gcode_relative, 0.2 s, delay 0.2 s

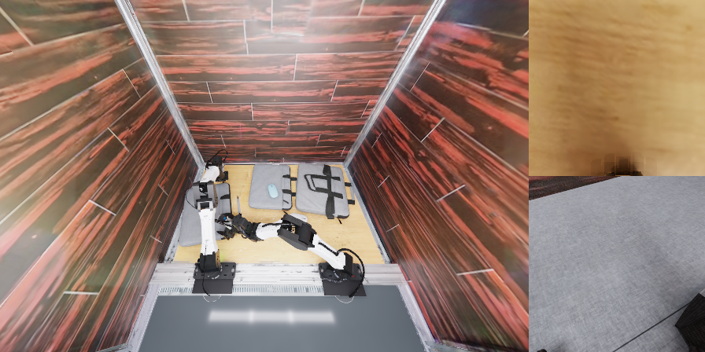R 219 308 38, 28 87 -40, 95 -31 0, 81. L 577 372 16, 37 5 -93, 12 -99 0, 8. Camera -118 52 907, 63 1 -78, 1 -100 -1

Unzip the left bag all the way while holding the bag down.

T1 G91 G1 X0.0 Y0.0 Z0.0 A0.0 B0.0 C0.0 S82.1
T2 G91 G1 X0.0 Y0.0 Z0.0 A0.0 B0.0 C0.0 S0.0
